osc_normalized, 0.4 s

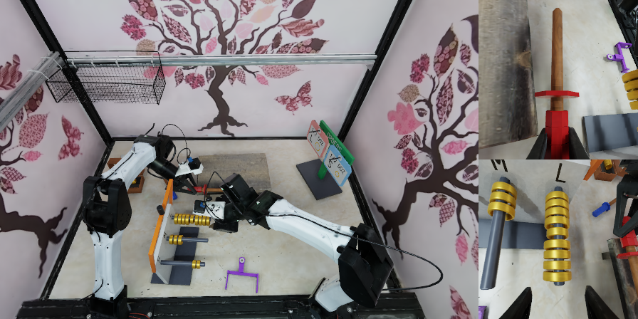R 241 20 162, 21 63 -75, 97 -7 21, 54. L 371 101 134, -23 -70 -68, -97 13 21, 20. Camera -124 -51 889, 64 -2 -77, -2 -100 0

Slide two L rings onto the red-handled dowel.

[0.018, 0.080, -0.093, -0.001, 0.000, 0.003, -0.16, 0.000, 0.002, -0.004, 0.000, 0.000, 0.000, 1.00]
